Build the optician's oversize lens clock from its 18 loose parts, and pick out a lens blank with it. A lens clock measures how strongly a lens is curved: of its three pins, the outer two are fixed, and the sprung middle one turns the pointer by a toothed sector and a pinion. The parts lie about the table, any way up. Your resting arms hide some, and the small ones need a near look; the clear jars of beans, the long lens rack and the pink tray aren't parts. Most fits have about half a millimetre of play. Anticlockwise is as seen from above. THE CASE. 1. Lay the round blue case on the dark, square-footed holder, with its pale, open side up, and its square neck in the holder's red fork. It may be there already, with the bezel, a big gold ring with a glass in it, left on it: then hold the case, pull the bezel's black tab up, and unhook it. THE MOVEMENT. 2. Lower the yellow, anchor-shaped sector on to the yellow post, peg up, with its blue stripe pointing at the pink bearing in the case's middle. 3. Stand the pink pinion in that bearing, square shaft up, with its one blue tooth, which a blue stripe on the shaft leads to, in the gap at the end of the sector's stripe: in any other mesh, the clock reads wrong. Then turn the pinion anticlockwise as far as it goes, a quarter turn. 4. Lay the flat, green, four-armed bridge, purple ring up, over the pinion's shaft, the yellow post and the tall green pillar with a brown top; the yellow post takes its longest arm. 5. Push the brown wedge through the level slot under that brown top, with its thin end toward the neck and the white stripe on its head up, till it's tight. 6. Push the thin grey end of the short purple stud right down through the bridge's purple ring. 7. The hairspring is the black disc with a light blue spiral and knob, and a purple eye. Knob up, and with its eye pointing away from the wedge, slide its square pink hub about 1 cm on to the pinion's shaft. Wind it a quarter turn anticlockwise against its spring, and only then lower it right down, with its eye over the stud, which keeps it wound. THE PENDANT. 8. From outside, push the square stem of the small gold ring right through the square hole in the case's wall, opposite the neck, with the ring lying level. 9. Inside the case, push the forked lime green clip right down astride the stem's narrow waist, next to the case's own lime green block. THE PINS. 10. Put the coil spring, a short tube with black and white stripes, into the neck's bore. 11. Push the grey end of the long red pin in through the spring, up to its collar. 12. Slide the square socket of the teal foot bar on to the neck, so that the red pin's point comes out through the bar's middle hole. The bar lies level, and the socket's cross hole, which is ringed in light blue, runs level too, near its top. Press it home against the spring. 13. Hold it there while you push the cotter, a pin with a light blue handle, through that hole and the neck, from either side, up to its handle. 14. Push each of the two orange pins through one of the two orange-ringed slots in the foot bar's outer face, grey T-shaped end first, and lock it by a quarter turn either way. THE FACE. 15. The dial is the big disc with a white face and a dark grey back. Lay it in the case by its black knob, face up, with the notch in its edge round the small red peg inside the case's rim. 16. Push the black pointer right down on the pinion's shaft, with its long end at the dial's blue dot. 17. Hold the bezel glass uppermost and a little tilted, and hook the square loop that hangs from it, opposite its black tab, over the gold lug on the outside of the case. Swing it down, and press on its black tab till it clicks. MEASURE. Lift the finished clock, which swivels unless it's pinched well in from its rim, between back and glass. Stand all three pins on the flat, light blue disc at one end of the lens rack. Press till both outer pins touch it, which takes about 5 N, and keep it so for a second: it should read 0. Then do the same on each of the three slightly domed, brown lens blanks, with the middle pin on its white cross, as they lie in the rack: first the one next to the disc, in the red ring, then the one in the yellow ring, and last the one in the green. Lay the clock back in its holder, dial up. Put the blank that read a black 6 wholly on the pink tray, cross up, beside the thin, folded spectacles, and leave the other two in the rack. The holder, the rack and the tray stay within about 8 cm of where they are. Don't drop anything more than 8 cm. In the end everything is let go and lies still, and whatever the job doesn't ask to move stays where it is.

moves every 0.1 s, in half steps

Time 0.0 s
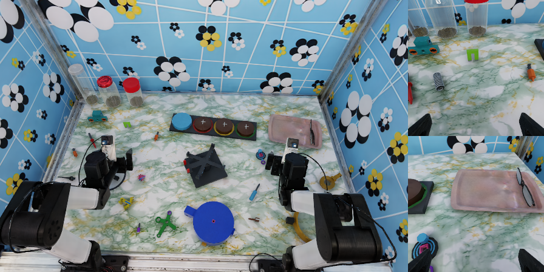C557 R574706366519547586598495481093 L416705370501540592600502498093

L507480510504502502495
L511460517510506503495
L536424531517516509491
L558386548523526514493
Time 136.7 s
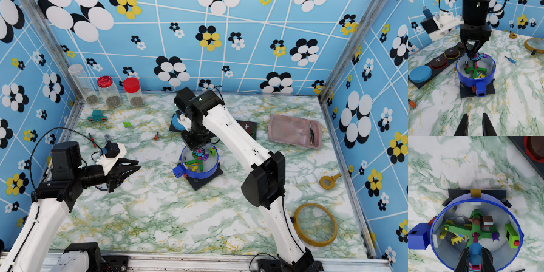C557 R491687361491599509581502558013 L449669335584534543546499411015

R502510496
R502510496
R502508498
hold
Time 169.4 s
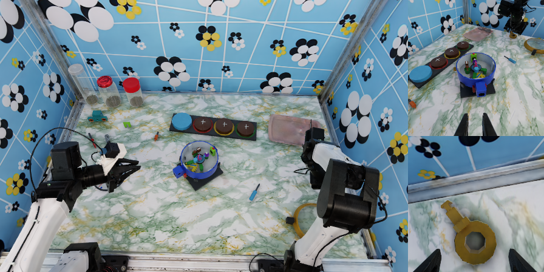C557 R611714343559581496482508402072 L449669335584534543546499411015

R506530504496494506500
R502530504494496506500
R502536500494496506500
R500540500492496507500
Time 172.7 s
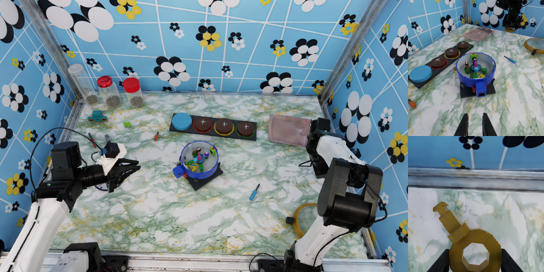C557 R609708353550586504508500400052 L449669335584534543546499411015

R412452587476398526490
R408458579476394524490
R405466573476392522490
R401470568477388520490
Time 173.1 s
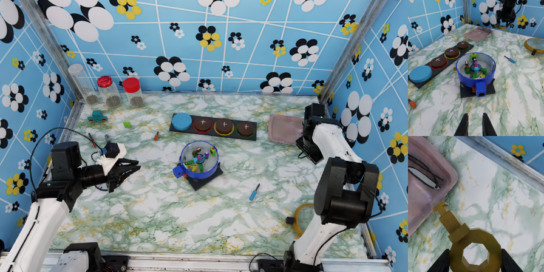C557 R597702364535592516555493417052 L449669335584534543546499411015

R399472564479388520490
R394468560483386517490
R392466556487386517490
R388466551491386517490
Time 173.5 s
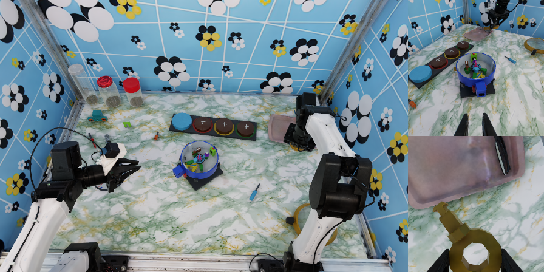C557 R583699373517596521590493458052 L449669335584534543546499411015

R387466547495386516490
R385466539497386518490
R382464535501384518490
R380462529505384518490
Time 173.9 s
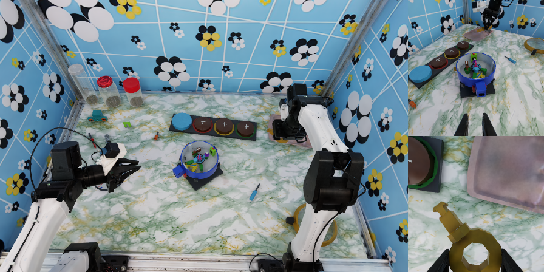C557 R569695379499597522599499510052 L449669335584534543546499411015

R375462524507384519490
R375464518511386519490
R373464514514386521490
R374466506516386523490
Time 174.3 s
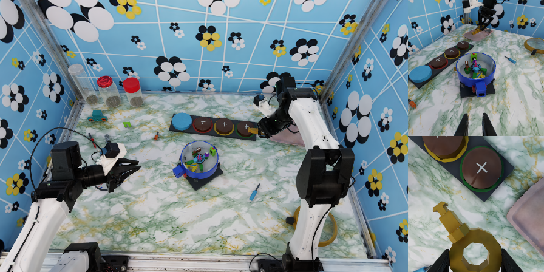C557 R555692381483596520584503554052 L449669335584534543546499411015

R372464502520386527490
R373466494522388528490
R375468489522388530490
R385484485520400531490
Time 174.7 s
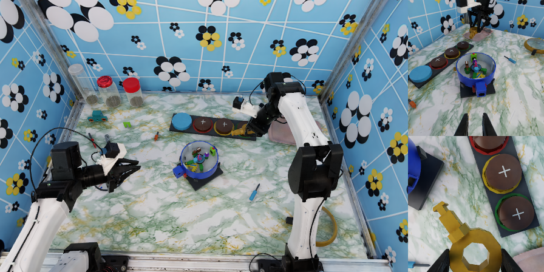C557 R539689382465593514544503590052 L449669335584534543546499411015

R394498482516412531490
R420520480510436525490
R441530486508456521490
R459536493505474518490
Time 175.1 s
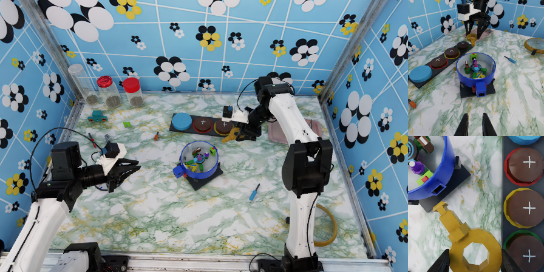C557 R528694380454589504509501600052 L449669335584534543546499411015

R468544498505484514490
R470540504505490514490
R471534508507492512490
R471516510507494512490
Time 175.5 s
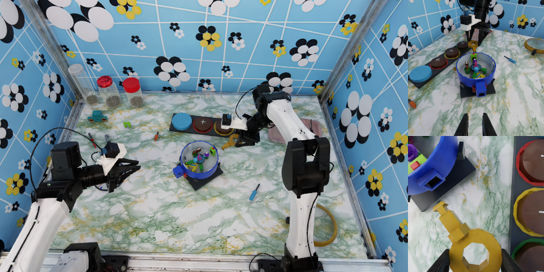C557 R528702379453588502506501600052 L449669335584534543546499411015

R471504508505494512490
R472496506503496512490
R474494502501496512490
R474494500501496512490
